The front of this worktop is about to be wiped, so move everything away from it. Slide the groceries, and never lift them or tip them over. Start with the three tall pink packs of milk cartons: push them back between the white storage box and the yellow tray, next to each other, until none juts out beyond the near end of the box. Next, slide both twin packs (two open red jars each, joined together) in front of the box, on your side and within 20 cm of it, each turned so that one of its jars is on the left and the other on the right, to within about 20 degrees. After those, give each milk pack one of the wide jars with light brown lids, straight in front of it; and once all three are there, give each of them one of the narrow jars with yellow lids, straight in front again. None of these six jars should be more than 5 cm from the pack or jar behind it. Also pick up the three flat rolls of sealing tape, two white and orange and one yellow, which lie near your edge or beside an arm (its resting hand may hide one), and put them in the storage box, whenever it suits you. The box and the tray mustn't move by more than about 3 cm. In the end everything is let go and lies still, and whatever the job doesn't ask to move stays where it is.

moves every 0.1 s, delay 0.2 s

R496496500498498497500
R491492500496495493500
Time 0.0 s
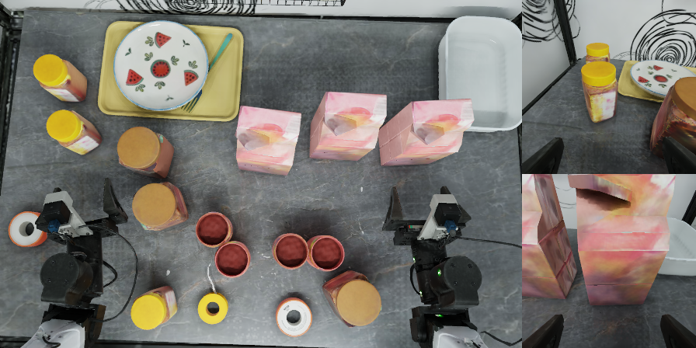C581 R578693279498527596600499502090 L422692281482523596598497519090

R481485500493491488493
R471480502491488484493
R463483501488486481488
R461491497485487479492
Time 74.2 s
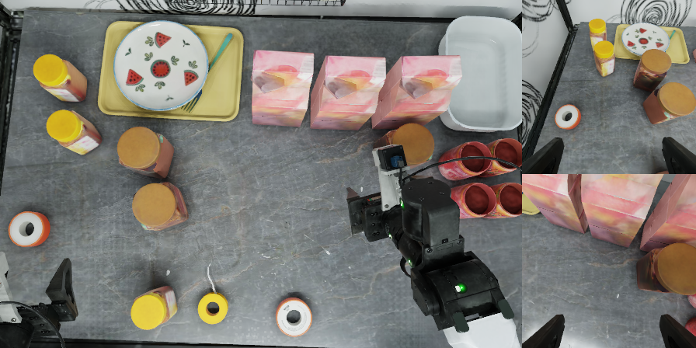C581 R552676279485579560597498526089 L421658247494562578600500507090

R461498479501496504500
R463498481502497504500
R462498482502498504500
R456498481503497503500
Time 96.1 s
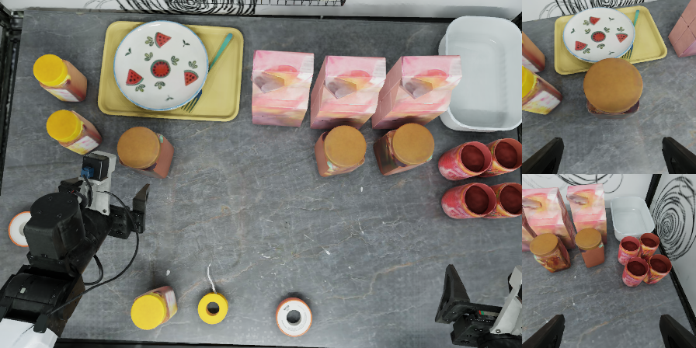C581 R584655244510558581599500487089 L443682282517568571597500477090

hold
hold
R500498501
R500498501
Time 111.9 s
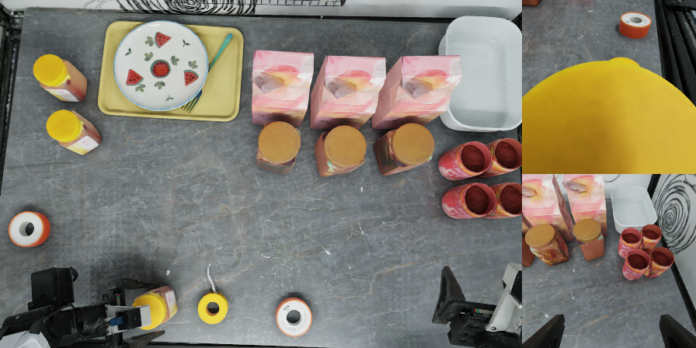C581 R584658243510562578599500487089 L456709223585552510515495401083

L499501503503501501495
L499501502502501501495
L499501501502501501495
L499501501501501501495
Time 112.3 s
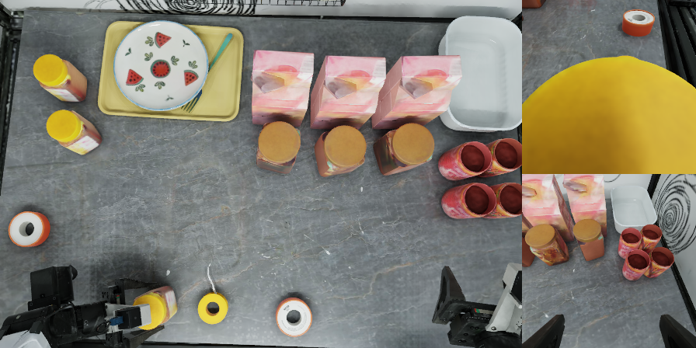C581 R584658243510562578599500487089 L456709224584553511515498401076

L500501500501500501495
L500501500500500500495
L500500500500500500495
L500500500500500500495
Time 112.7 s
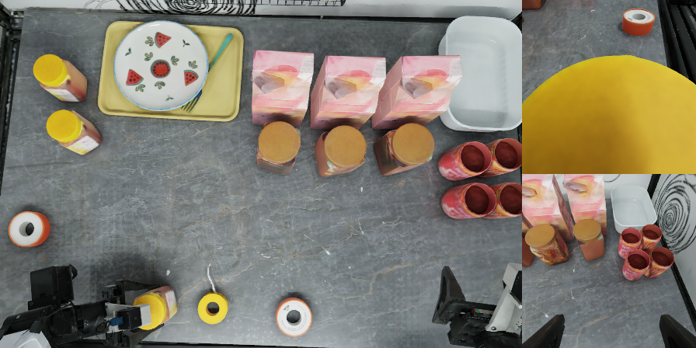C581 R584658243510562578599500487089 L456709225584553512514499401069

L500500500500500500495
L500500500500500500495
L500500500500500500495
L500500500500500500495
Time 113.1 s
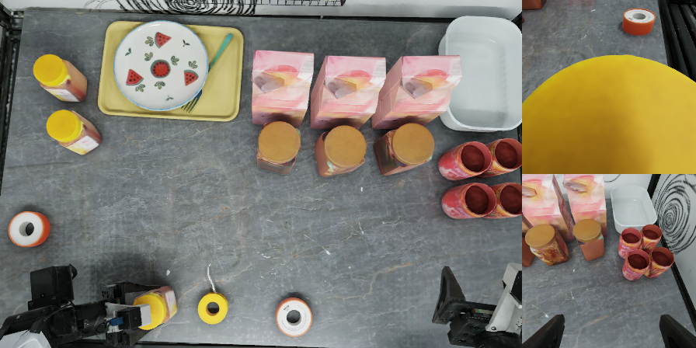C581 R584658243510562578599500487089 L456709225584553512514500401062

L500500500500500500495
L500500500500500500495
L500500500500500500495
L500500500500500500495
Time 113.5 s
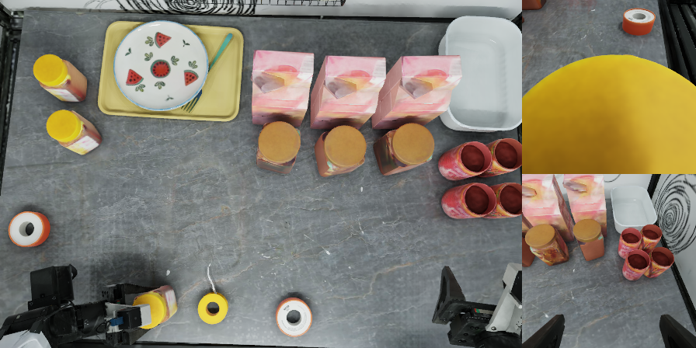C581 R584658243510562578599500487089 L456709225584553512514500401057

L502502510500499500508
L505505520
L508504534500497501500
L509503545501496502500
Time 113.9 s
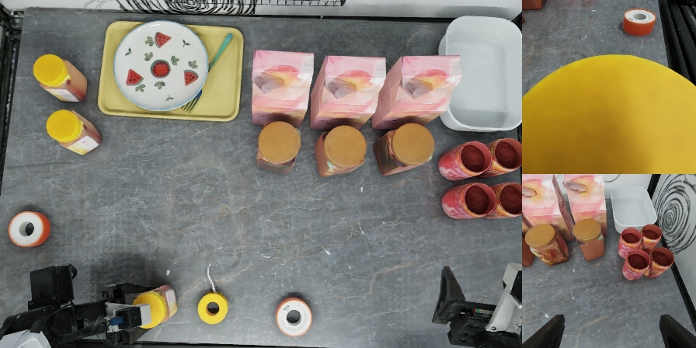C581 R584658243510562578599500487089 L456709225585552512514499401057

L504502541502495503500
L504501546502494503500
L507500549502493503500
L508498542503495502508
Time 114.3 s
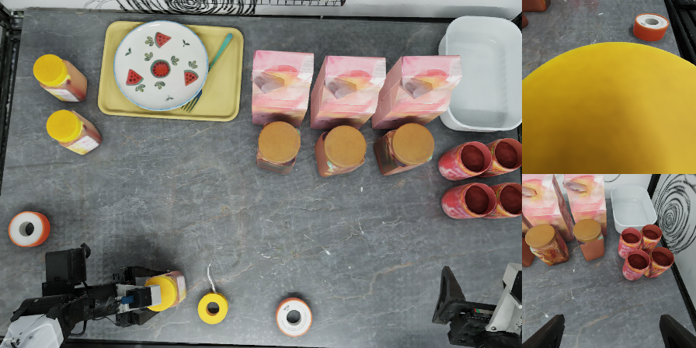C581 R584658243510562578599500487089 L460710233585552511514497401056

L512497544503494502500
L516496545503494501500
L514496538502495501500
L518496538502494501500
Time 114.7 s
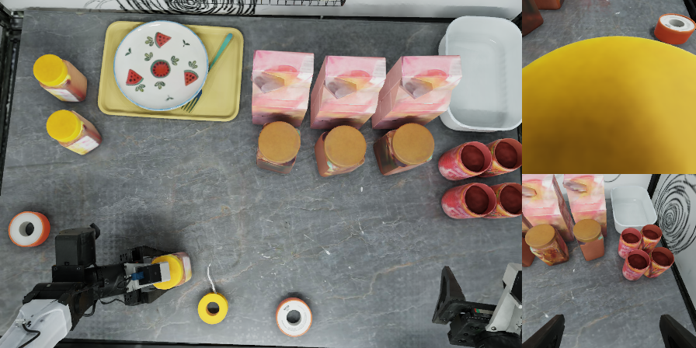C581 R584658243510562578599500487089 L464711242584553512516497401055

L524496538502493501500
L522496532502494501500
L526496532502493500500
L530496531502492500500
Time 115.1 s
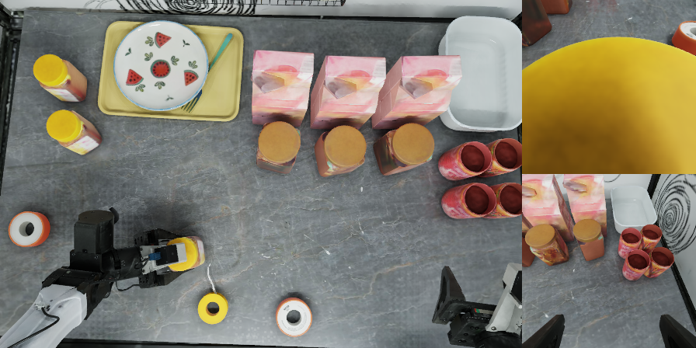C581 R584658243510562578599500487089 L471711250583554513517497402055

L526496528502494500500
L530496527502493500500
L532495527502492500500
L527496524502493500500
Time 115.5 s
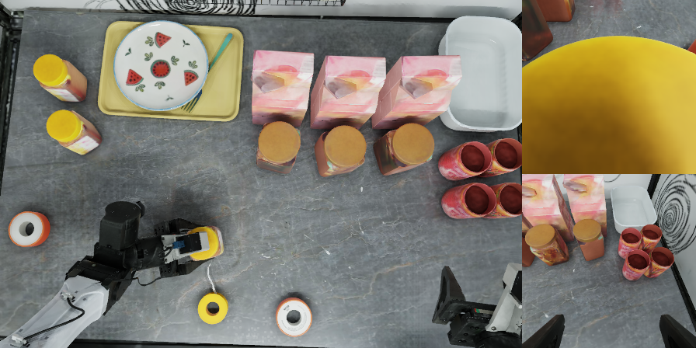C581 R584658243510562578599500487089 L480711255583554514519497402055

L532495523502493500500
L534495524502492500500
L529495522503493500500
L533495521502493499500
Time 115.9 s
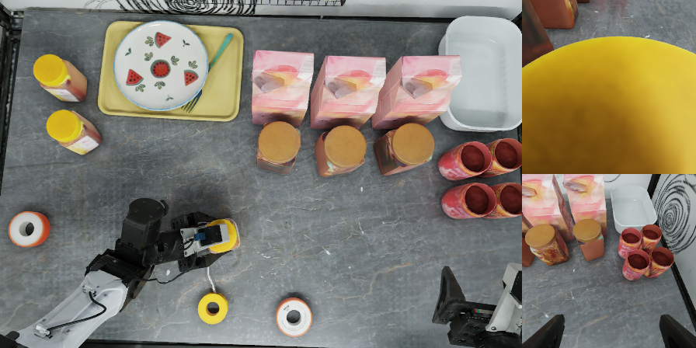C581 R584658243510562578599500487089 L489711258582555516521497402055

L535495521502493499500
L531495520502493499500
L535495519502493499500
L536495519502493499500
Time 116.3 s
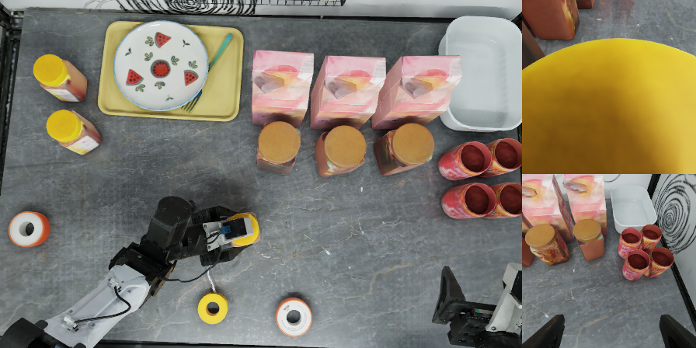C581 R584658243510562578599500487089 L499711261581555518523497403055

L531495518502494499500
L535495517502494499500
L537495518502493499500
L532495516502494498500
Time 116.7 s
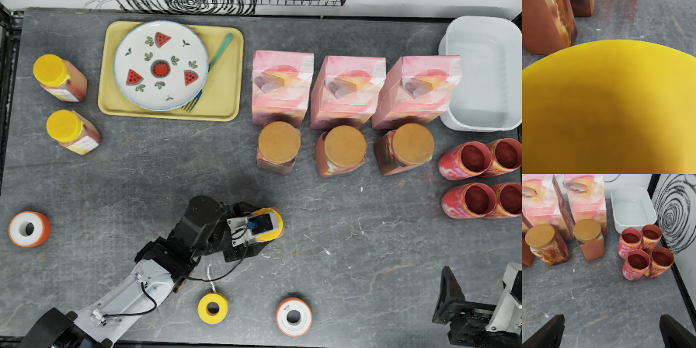C581 R584658243510562578599500487089 L509711263580556520525498403055

L535495516502494498500
L537494516502493498500
L532494516502494498500
L536494514502494498500
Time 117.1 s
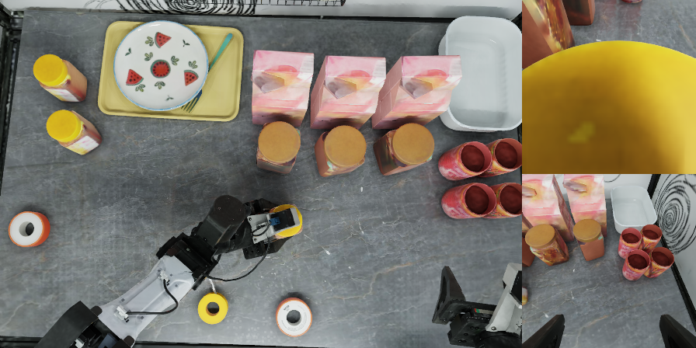C581 R584658243510562578599500487089 L519711265580556522527498404055

L538494515501494498500
L533494515502494498500
L537494514502495498500
L538494514501494498500
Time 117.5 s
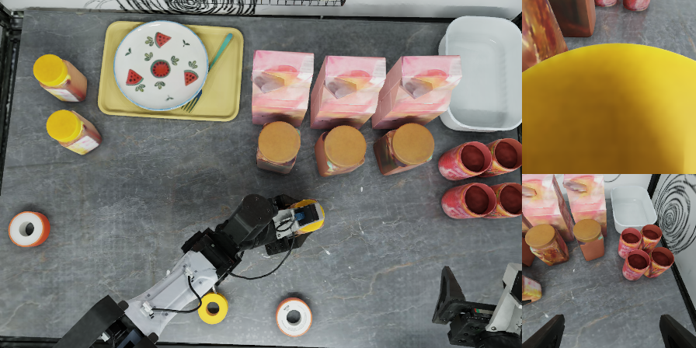C581 R584658243510562578599500487089 L530711267579556523529499404055

L533494514501495498500
L536494513502495498500
L538494512502494498500
L533494513502495498500
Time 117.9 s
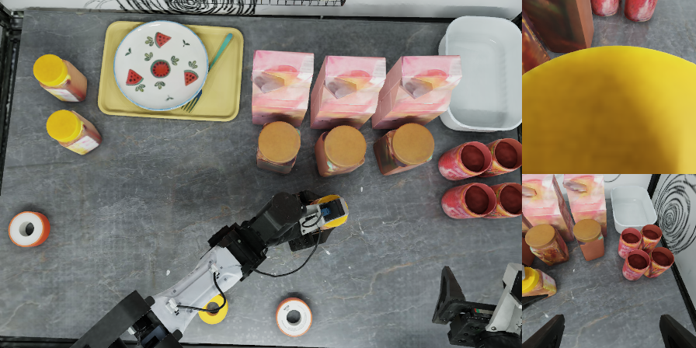C581 R584658243510562578599500487089 L540711269579557525531499405055

L537494512502495498500
L539494512501494498500
L534494512501495498500
L536494511501495498500
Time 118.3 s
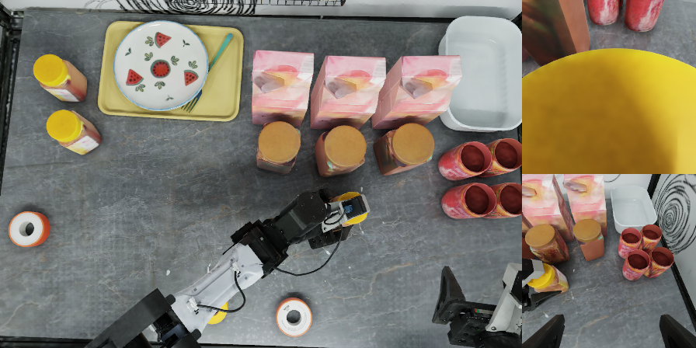C581 R584658243510562578599500487089 L550711271578557526533499405055

L536494510501495498500
L533494511502495497500
L531495509502495497500
L528495508501495498500
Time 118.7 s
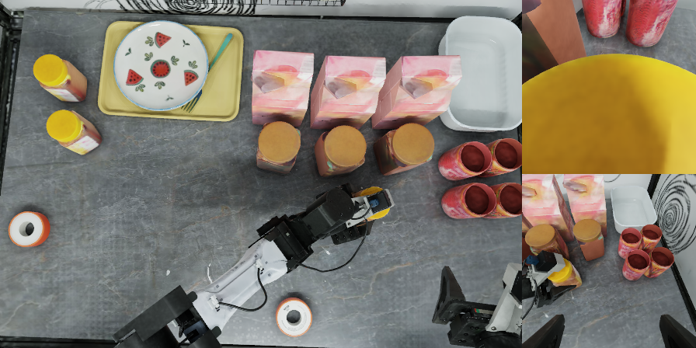C581 R584658243510562578599500487089 L561711273577557528534499406055

L527495509501495498500
L524495508501496497500
L519495506501496497500
L517495506502496497500
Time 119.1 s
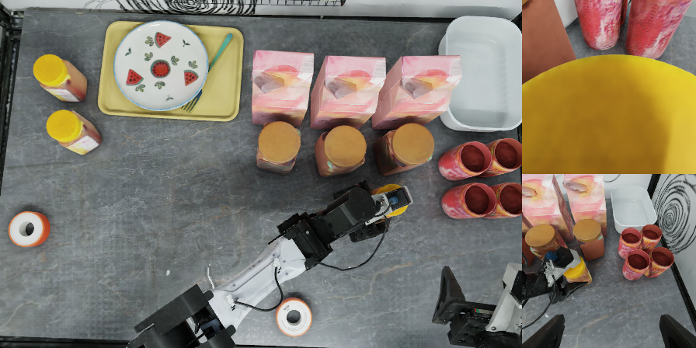C581 R584658243510562578599500487089 L568711274576558529536500407055

L516495506502496497500
L516495506502497497500
L517495505502497497500
L517494505502497497500
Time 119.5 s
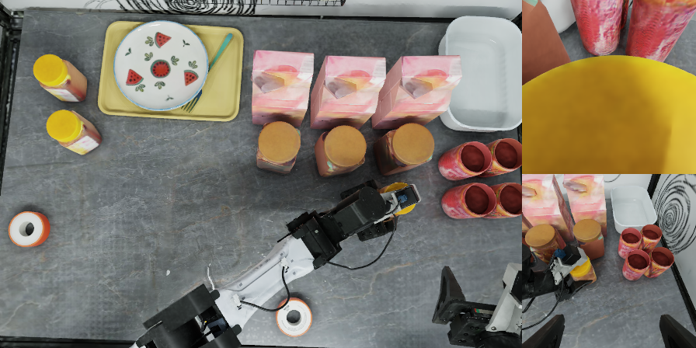C581 R584658243510562578599500487089 L572711275576558530537499407055

L515495504502497497500
L512495504502497497500
L509495503502497497500
L508495503502497496500
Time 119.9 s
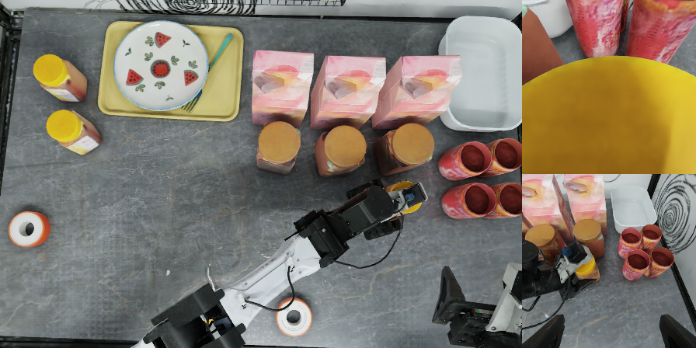C581 R584658243510562578599500487089 L574711275575558530537500407055

L508495503502497496500
L508495503502498496500
L508495503502498496500
L506495503502499497500
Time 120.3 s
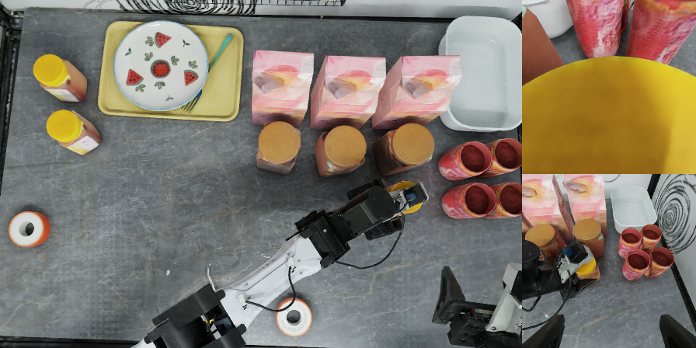C581 R584658243510562578599500487089 L575711275575558531538500408055

L504495502502499497500
L502495502
L502495502
L501495501
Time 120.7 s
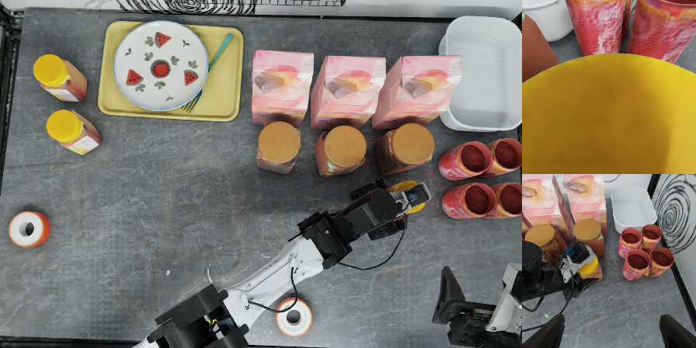C581 R584658243510562578599500487089 L576711276576557532540499408055

L501496501
L501495501
L501496501
L501496501
L501496501
L501496501
L501496501
L501496501
L500496501
L501496501
L500496501
L500497501
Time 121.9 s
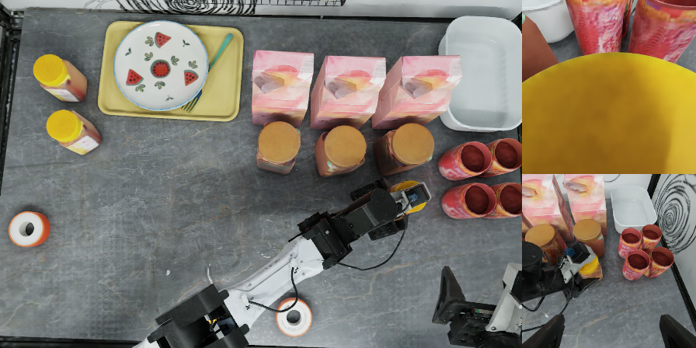C581 R584658243510562578599500487089 L576711276576556533540500408055

L500497501
L500497501
L500497501500500500527
L500497501500500500527
L498501500499500501515
